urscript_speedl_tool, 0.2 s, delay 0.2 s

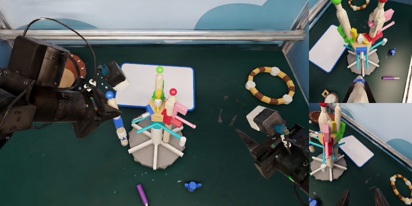R 204 429 217, -42 40 81, 75 -35 56, 37. L -86 426 258, 63 69 35, 44 6 -90, 17. Camera 703, 1 84 54, 100 -1 0

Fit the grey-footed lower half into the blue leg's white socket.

speedl(in_tool([0.000, 0.000, 0.000, 0.00, 0.00, 0.00]), a=5) # right
rq_move(157) # right
speedl(in_tool([0.020, 0.004, 0.023, -0.01, 0.01, 0.00]), a=5) # left
rq_move(255) # left
